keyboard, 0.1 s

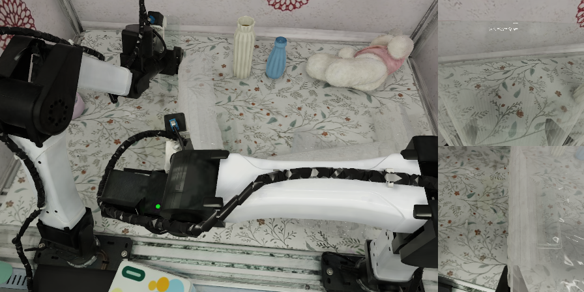R -60 496 250, -8 73 68, 99 -2 14, 3. L -140 571 661, 26 41 87, 96 -6 -26, 70. Camera 692, 0 85 52, 100 0 0

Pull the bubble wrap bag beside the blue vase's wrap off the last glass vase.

R> a3 r5 j1 x3 L> d1 f6 w7 i3 x41
